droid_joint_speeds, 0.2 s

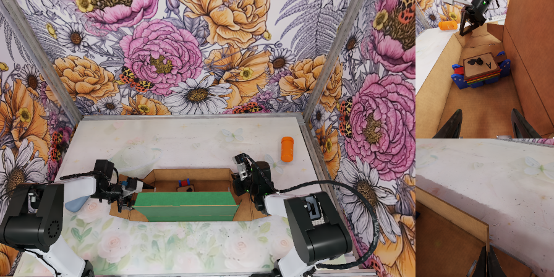R joints 11 92 30 25 -18 -6, 370 -179 64, 70 45 -56, 49 -87 -8, 3. L joints -2 100 46 -26 69 88, 278 137 90, 3 -93 -36, -99 2 -15, 55. Camera -119 -69 897, 63 -1 -77, -2 -100 0

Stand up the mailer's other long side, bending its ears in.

[-0.02, 0.10, -0.21, 0.33, -0.02, -0.06, 1.00, 0.00, 0.01, 0.01, 0.00, 0.00, 0.00, 0.39]
